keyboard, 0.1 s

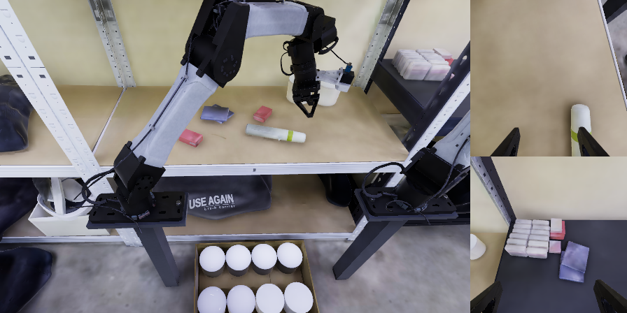R 675 182 620, -4 55 84, 100 -1 5, 95. L 227 407 599, 33 94 -9, -27 0 -96, 60. Camera 974, 2 72 70, 100 -2 0

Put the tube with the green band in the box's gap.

L> a17 r4 s3 i1 j3 x1
